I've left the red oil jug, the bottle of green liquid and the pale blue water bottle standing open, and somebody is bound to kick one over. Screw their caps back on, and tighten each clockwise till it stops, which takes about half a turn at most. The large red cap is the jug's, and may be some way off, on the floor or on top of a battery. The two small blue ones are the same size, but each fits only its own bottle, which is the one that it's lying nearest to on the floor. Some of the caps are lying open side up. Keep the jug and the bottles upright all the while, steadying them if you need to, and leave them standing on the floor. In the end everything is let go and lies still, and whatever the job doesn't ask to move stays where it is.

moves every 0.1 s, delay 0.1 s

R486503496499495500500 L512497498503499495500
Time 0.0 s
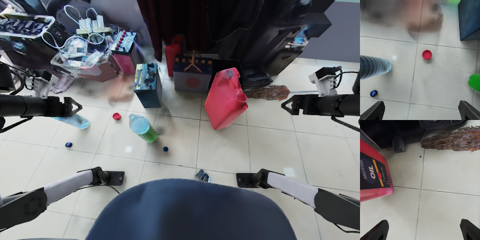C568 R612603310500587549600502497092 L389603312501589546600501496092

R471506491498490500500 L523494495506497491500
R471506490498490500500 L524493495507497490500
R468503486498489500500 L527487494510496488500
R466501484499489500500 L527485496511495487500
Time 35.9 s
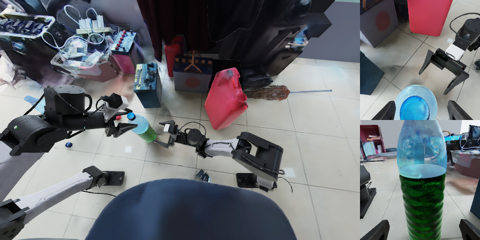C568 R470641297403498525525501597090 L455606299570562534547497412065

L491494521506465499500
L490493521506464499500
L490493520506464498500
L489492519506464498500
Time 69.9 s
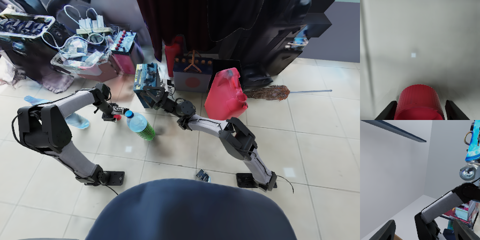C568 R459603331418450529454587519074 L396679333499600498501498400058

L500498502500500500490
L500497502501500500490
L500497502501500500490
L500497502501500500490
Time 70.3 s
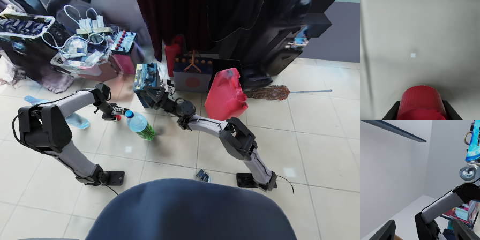C568 R459603331418450529454587519074 L396679333499600498501498400047

L500497502501500500495
L500497502501500500495
L503482501504499496495
L506467501507498492505
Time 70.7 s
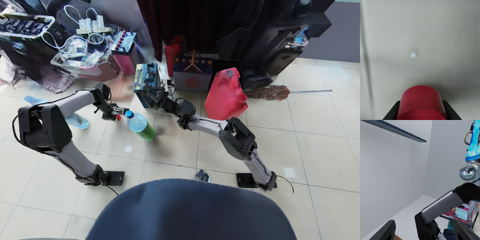C568 R459603331418450529454587519074 L396679333499600498501498400047

L507468500506498492500
L511457499508497489500
R500499499 L512454497509496487500
R500498500 L514450496509495485500
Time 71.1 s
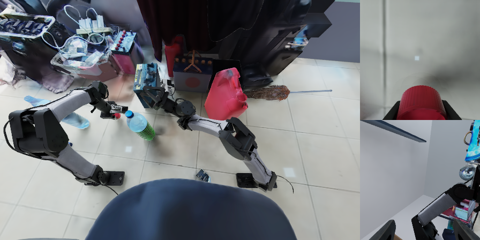C568 R459604331418450529454587519074 L399669333507600506502506400047

R500498500 L514445497511495484500
R500497500 L516445497511495483500
R500497499 L516446498510495482500
R500497500 L518445499511496482500
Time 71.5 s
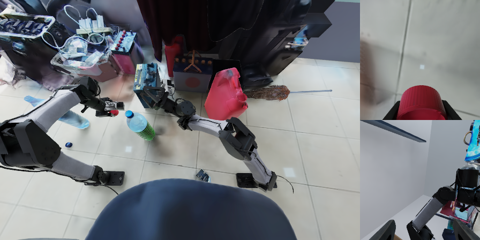C568 R459604331418450529454587519074 L402657333517597515507514401047

R500497500 L519444500511496482500
R500497500 L520445499512497482500
R500496500 L521444499512497482500
R500497500 L522443499512497481500
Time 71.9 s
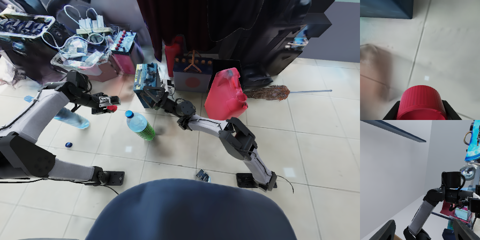C568 R459604331418450529454587519074 L407644333529592524513522403047

R500496500 L522443500512497481500
R500496500 L524443500513498481500
R500496500 L526443500513499481500
R500497500 L527444500513499481500
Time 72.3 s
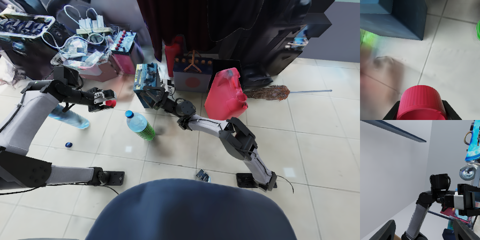C568 R460603330418450528454587519074 L412631333541585534519528406047

L530442501514500481500
L532442500514500480500
L534442501515501480500
R499500501 L536441503516502480500
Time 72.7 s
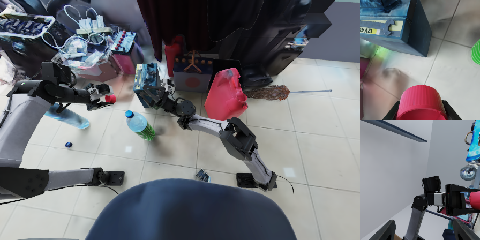C568 R460603330418450528454587519074 L419620332551576540526530408047

L538441505517502480500
L539442505517502480500
R500498500 L541444503518503479500
R500497500 L541450501517503479500
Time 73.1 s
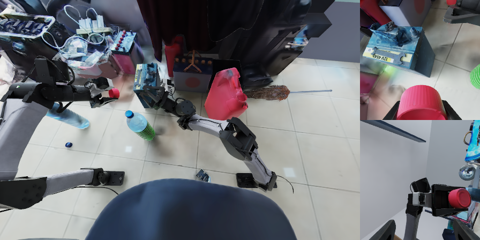C568 R459603331418451529454587519074 L430609333562563547531535412047

R500497500 L539458499516503481500
R500497500 L529466500513502485500
R500496500 L524468501512502486500
R500497500 L521470501512502487500
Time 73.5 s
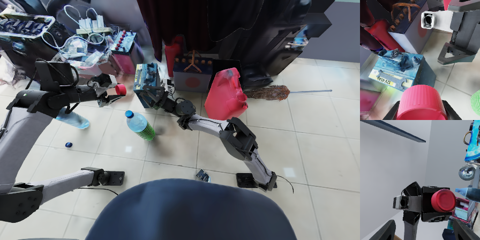C568 R459603331418451529454587519074 L439604333569552550535536414047

R500498500 L521472499512503487500
L519472498512503488500
L516471498512503489500
L514471497512503491500
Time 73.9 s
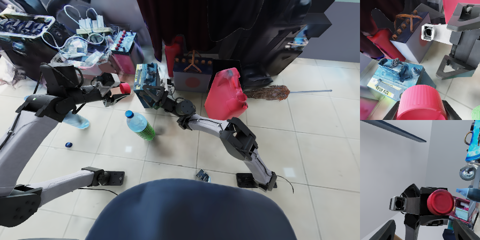C568 R459602331418450529454587519074 L444603333573546551538535414047

L513473497512503491500
L512474496511503492500
L512476496511502492500
L510476497511502493500
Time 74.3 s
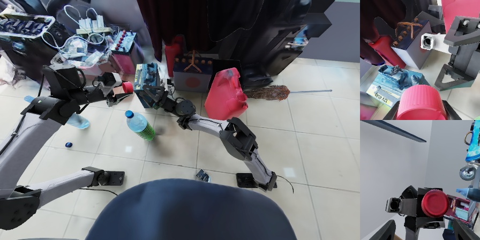C568 R459602331418450529454587519074 L448601332575541551539535415047

L506477497511502494500
L502477498510501495500
L501478498510501496500
L501479497509501497500
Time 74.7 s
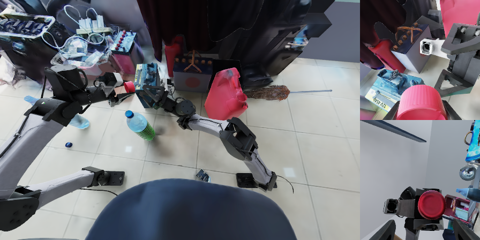C568 R459602331418450529454587519074 L449601332576539551539536415047

L501480497509501497500
L501482498508501497500
L501487499506501498500
L501494500503501498500
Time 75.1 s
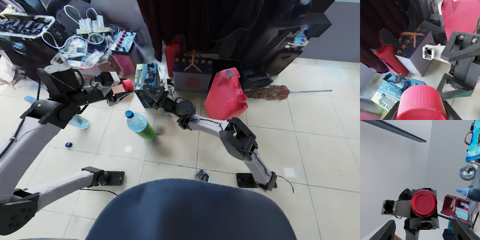C568 R459602331418450529454587519074 L449596332577534554540541418047

hold
hold
hold
hold
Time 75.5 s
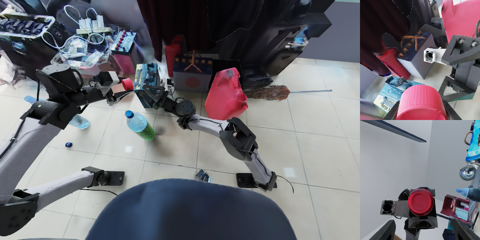C568 R459602331418450529454587519074 L449596332578532554540541418047

hold
hold
R493496500
R486493501
R481492502
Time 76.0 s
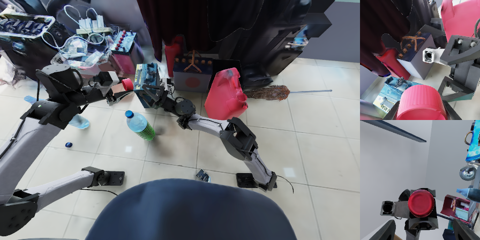C568 R459596331420447527452585521074 L449596332578532553540541418047

R478502503
R479521504497501495500
R476534508495501493500
R472539509495501492500
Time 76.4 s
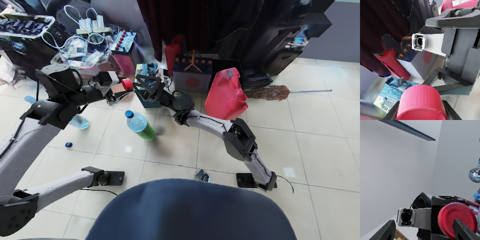C568 R457587331422444526448582523074 L449595331578532554540541418047

R469535507495501492500
R468532504496500492500
R471533500496499493500 L500502501
R474536496497498493500 L500502501
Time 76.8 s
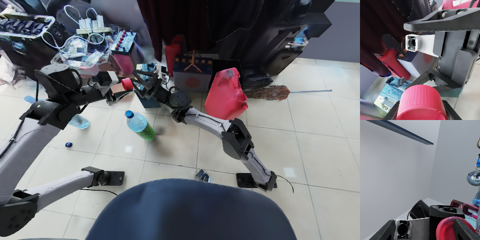C568 R454585335422445530450583523074 L449595331578532554540541418047

R477539492497497493500 L501502501
R478539491498497494500 L501502501
R478539491498497494500 L501502501
R478539491498497494500 L501502501
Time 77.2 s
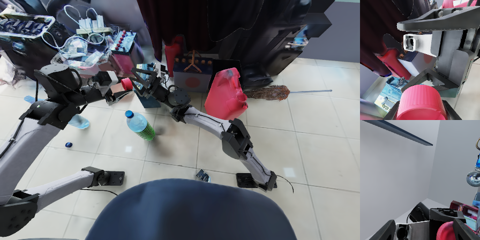C568 R454585335422445531450584523074 L449595331578532554540541418047

R479538492498497494500
R482532491498496494500
R488518491500496496500
R499503499 L501498501
